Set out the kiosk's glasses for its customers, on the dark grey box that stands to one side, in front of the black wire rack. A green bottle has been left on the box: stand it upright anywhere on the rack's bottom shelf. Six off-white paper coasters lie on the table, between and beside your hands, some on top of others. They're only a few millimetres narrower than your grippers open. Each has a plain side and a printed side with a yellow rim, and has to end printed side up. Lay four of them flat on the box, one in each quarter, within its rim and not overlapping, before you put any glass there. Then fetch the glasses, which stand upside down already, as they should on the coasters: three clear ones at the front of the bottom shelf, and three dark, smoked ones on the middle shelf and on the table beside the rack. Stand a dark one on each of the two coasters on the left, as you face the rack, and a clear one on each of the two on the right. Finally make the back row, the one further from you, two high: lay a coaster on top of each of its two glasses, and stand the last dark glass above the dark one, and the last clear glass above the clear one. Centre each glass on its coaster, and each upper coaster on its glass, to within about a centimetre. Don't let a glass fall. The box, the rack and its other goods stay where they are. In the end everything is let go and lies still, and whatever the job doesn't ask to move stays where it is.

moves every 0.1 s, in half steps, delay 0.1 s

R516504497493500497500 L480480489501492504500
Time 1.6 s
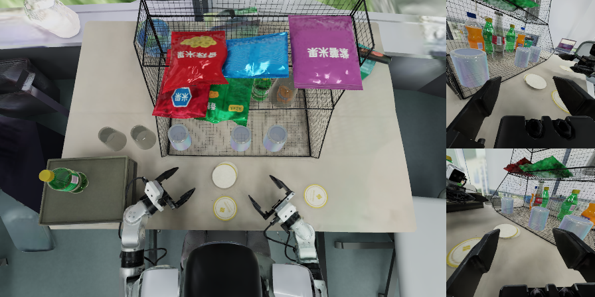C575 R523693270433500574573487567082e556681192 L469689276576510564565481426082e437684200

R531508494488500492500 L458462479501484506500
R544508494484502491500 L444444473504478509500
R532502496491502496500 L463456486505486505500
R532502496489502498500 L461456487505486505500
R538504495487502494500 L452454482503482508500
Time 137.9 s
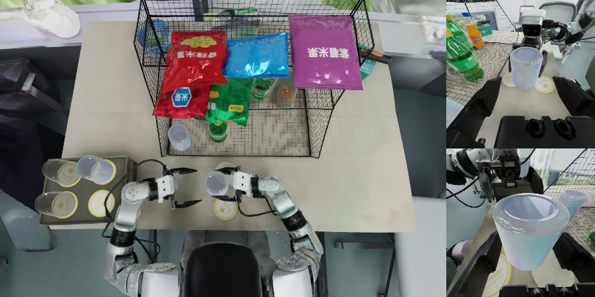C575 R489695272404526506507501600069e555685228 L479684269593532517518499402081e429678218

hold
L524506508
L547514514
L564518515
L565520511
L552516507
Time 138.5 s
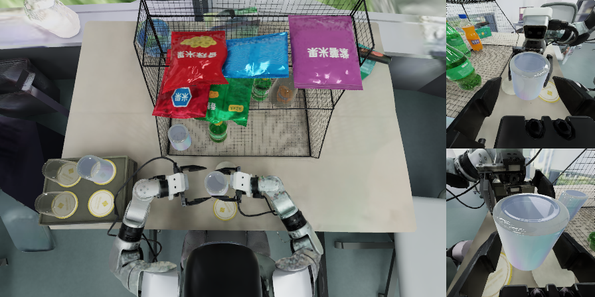C575 R489695271404526506507501600069e555685228 L488685272594530517518500402081e432681222

L539514503
L520510500496500503475
L510506500498500500475
L502504500498500500486
L502502502500500500490
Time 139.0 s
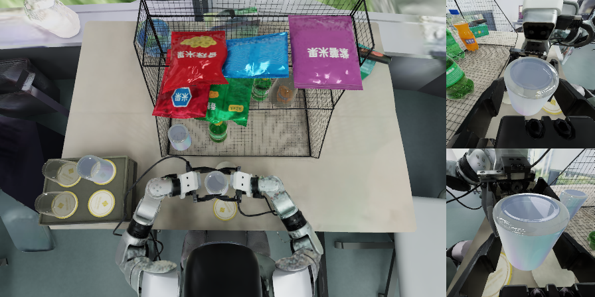C575 R489695272404527507507501600069e555685228 L493687272594531516517499401067e434682224

L502502502500500500490
L502502500500500500490
hold
hold
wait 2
R500496498500500500514
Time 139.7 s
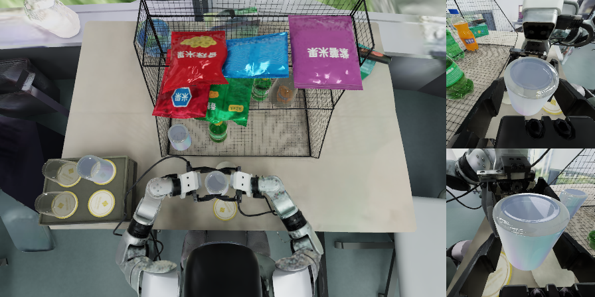C575 R489695272404527507507501600069e555685228 L493687272594531516517499401067e434682224

R500496498500498500514
R500498500500500500510
R502504502 L498496500
R502504502 L498496500
R502504502 L498496500
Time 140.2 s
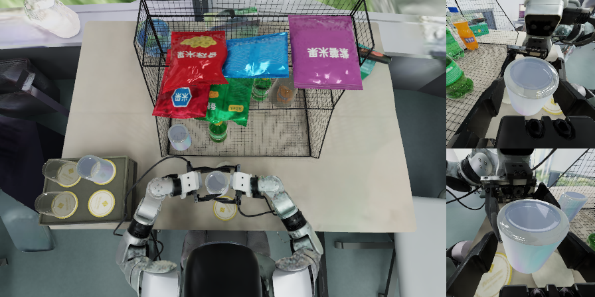C575 R489694271404526506506500600082e555685228 L493688272593532517518499402067e434682224

R502504502
R502504500
hold
R514502499 L487500498
R524500498 L477500496
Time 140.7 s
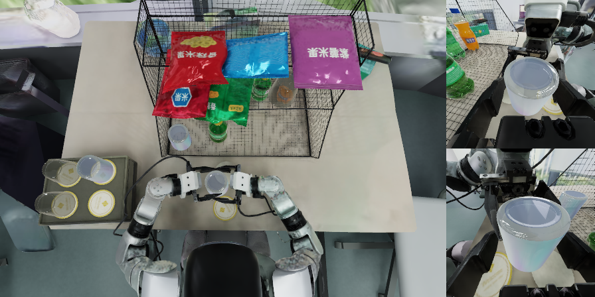C575 R489695272404527507507501600082e555685227 L493687272593532516518499402067e433682223

R535502500500502500500 L452496490500496500490
R539502501500506498500 L434490483500492500490
R541504503499508496500 L422486482500488500490
R527500501500506498500 L449484489504492497490
R513502502500508498500 L449484487504486497490
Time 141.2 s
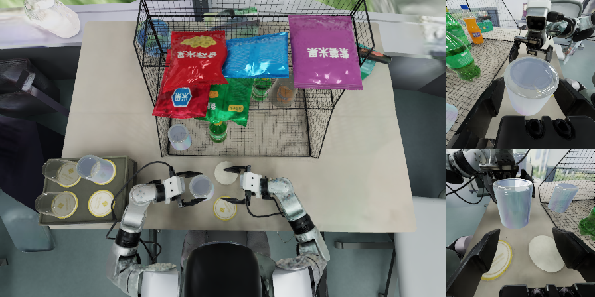C575 R497696272405529510512502599082e558684224 L480687269592532521523498403067e429679215

R505506505499512496500 L440484480504480499490
R507510507499516492500 L426484475502474502490
R505508507501512494500 L451482486504484501490
R505510507501512492500 L450478491504482499490
R506514509498516490500 L437474489504476499490
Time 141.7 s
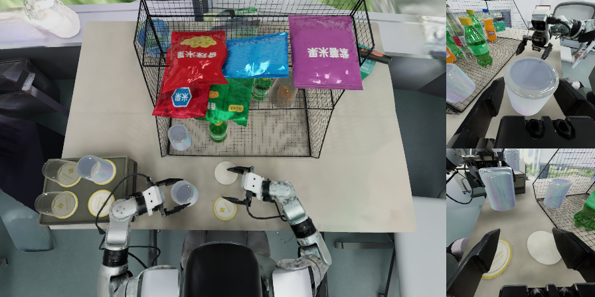C575 R498698273407531518520504598082e559684222 L468684265588532535537499407067e428676203

R505514507498516490500 L430476486502472500490
R506514509498518490500 L429466490502470502490
R506514509498520488500 L428462493502468502490
R506512509498518490500 L436468493500470500490
R505512507498518488500 L434466496500468500490
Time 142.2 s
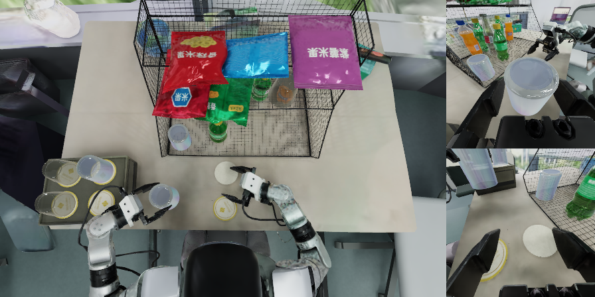C575 R499701275412538530534505594082e559685220 L453678262578532554557500418067e428672195

R506514509498518488500 L428464495500466500490
R505512505498516488500 L434468496500470500490
R507512505496518491500 L432466496500468500490
R507512505496520489500 L426466495498466498490
R505512505498516490500 L430470494498468498490
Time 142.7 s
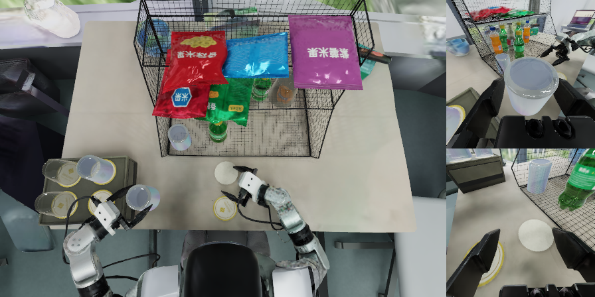C575 R501703276421546541548505587082e557686219 L438669261563530571575501433067e428669190

R507512507498516488500 L426472495498466498490
R507514507498518488500 L420474494498464500490
R507512505498518488500 L428478495496468501490
R505512505498518490500 L424490495496466501490
R507514507496518489500 L420502494498466500490
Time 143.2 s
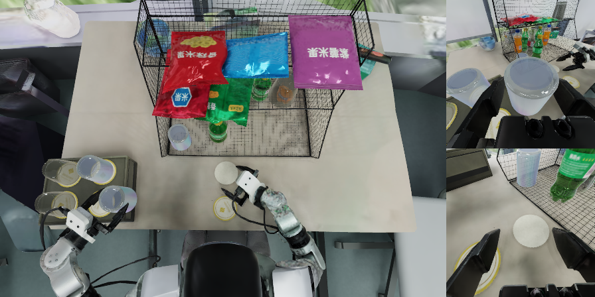C575 R502705278429551549558504581082e555687219 L426664260548530582586500449067e428666188

R507514505496516491500 L422508494498466500490
R505512505498514490500 L430520496496472501490
R503508506501510492500 L445524498496478503490
R503506504501508492500 L453528498496482503490
R503502504501506494500 L463524497496486503490
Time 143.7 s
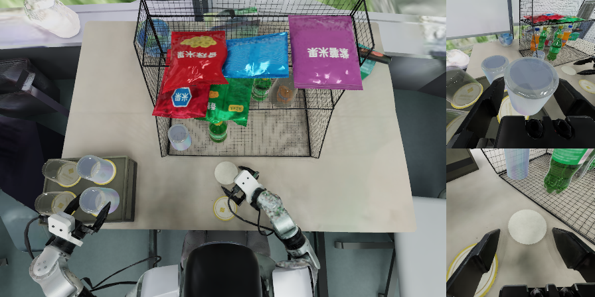C575 R503708279437557554567503574082e553688218 L414668260533531589594499466067e428667188

R500502502501506496500 L469520497496488503490
R500502502 L473518497496490501490
R500500502503504495500 L475516496496492501490
R500502502 L477516496496492503490
R500502502501504496500 L477514496496492503490
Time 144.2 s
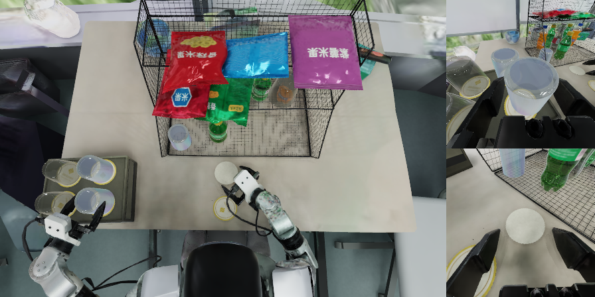C575 R503708279440558556569502572082e552689219 L409671260528531591596499471067e428668189

L479514498496492503490
L483510497496494503490
L489506496
R498496502 L491506496
L493504497
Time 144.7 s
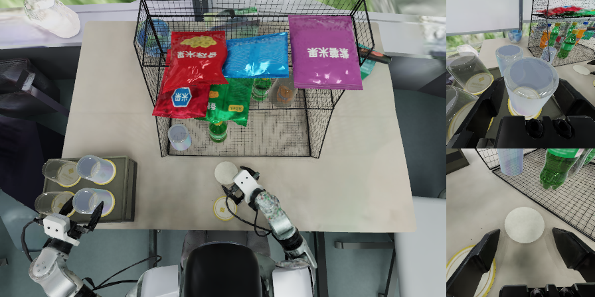C575 R503709279442559556570502571082e551689219 L408672260526531591596499473067e428668189

L493504497
L493504497
L493502497
L496502499
hold
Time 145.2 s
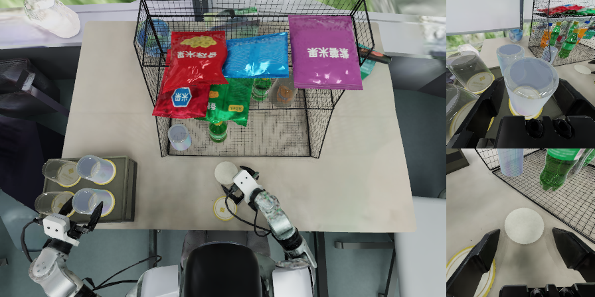C575 R503708280442558557570501571082e551689218 L407672260525532592597500474067e428669189

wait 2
R502518498 L498510498
R501534496 L498520498
R500536498 L500522500
R499528504 L502520500
R492516512 L504512501
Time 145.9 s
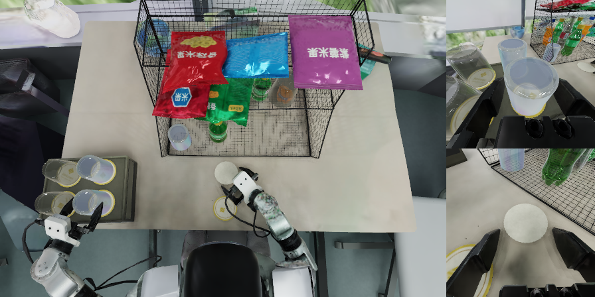C575 R503713280442558557570501571082e551689217 L406675259523533592597500475067e429669189

R486510515 L504506499
R484510515 L504502501502502498516
R484510515 L502502502502500498516
R490512512 L502504500502500498511
R495512507 L502506500
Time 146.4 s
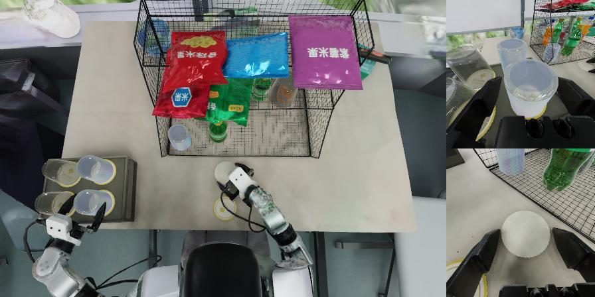C575 R499713284441557557570500571082e548690220 L406675260523532592597501475081e429670189

R498512500496502499484 L501498492
R502512498496502499484 L498492486
R503510495496500499488 L493482475
R503510495496500499488 L493476471
R501510496496500499489 L494480477
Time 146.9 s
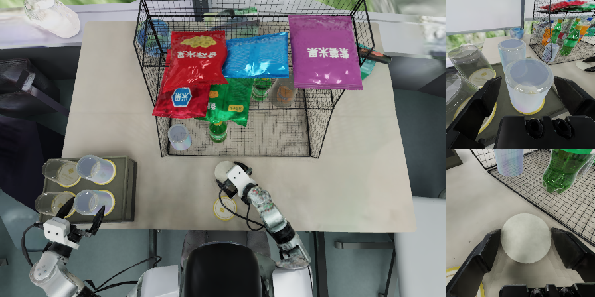C575 R499713285442557558571500571078e547690222 L405674256524532592597501475081e429669188

R501490496 L490474469
R501470496 L488466457
R503472495 L490472467
R498476500 L495484485
R496484503 L499494496
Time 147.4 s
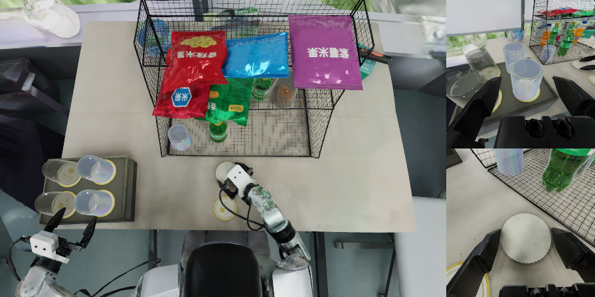C575 R499711283443560556571501571078e547690223 L404669250524531592597501475081e430666185

R497486505
R495486505
R495486505
R497490505
R498492502
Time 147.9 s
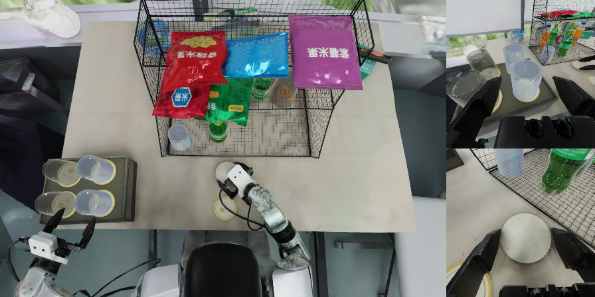C575 R499710284442559557571501571078e547690223 L404668250524531592597501475081e430666185

R498496502
hold
hold
hold
R499492496498494511490 L513478518504504501500
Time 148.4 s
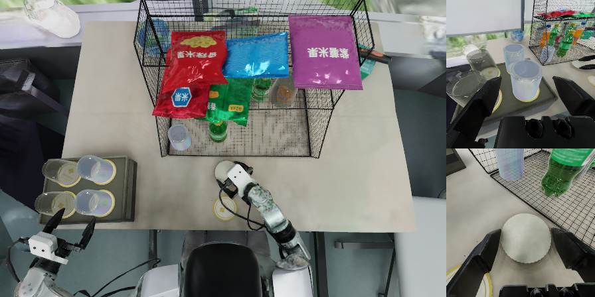C575 R499709284442558557570501571078e548690223 L404668250524531592597501475081e429665185

R497484494496488521490 L524456534509510504500
R499482494496486523490 L529450539509512506500
R501484494494486525490 L530446541511512506500
R499482492495484527490 L532444543513510506500
R501484494495486527490 L532446541513510506500
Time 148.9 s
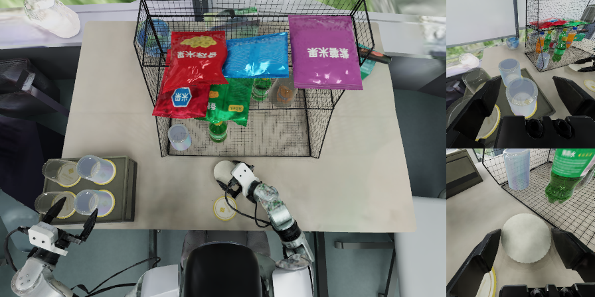C575 R498704283426547548560515578078e550689223 L410657259531526591594507466081e426663189

R501482494495486527490 L537450538516512507500
R501480492495484529490 L544450541519514507500
R501482494494486525490 L541460535517514505500
R501480494495484529490 L550474530519516505500
R501476492494482534490 L558482528523518506500
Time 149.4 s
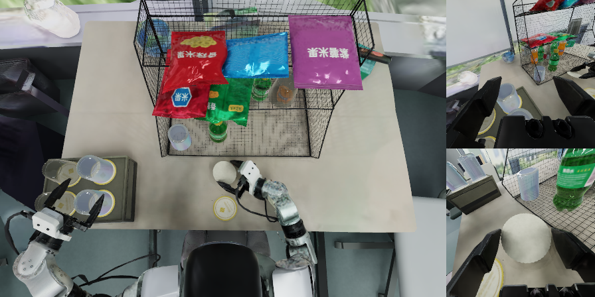C575 R497700281414533538547528584078e552688223 L418649265539517591590515459081e424664193

R500468490493482538490 L569488524532520507500
R500464488491482540490 L573498519532522507500
R497462484489484543490 L573508513532522507500
R495460485487484543490 L573514511532522507500
R494458481485486543490 L573518509532520507500
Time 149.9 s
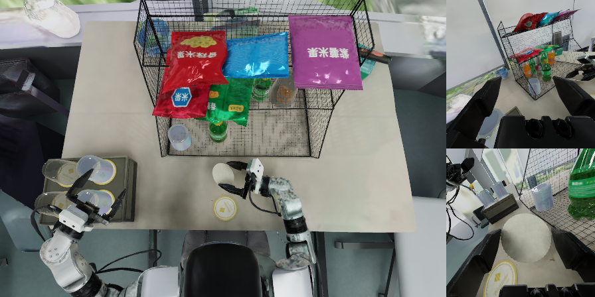C575 R495691278403504523522546586078e551689223 L434649269553495584582529450081e429674197

R496458478483488542490 L577518509534522508500
R496458476479488542490 L578518506534522508500
R495462474477488541490 L580518506532524508500
R495460474475488541490 L582518506532524507500
R498458476475488541490 L584518505532526507500
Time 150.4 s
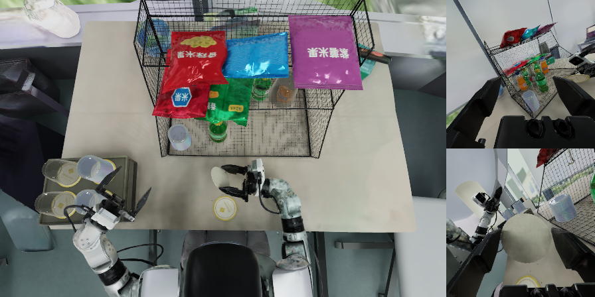C575 R494683274404479517501559581078e548690223 L447653270564479574574543448081e437684202

R500456478475484539490 L586520503531526505500
R501454482474482537490 L586520501531526505500
R503454485472478536490 L589518498531528503500
R504450487474476535490 L591518498531530503500
R504448489473474533490 L593518498529532501500
